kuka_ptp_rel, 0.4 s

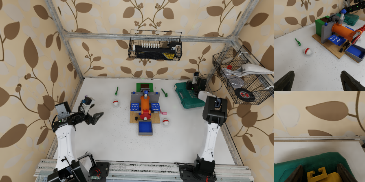R joints -10 138 100 10 -9 -6, 654 -399 68, 88 -1 -47, 0 -100 1, 61. L joints 28 57 44 -37 58 47, 273 289 215, 70 -59 -41, -65 -76 -1, 85. Camera -128 51 879, 64 1 -77, 3 -100 1

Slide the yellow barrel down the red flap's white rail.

R: PTP_REL {A1 0.86, A2 -4.38, A3 -3.87, A4 0.98, A5 5.76, A6 1.59}
R: GRIP(19.5)
L: GRIP(86.1)
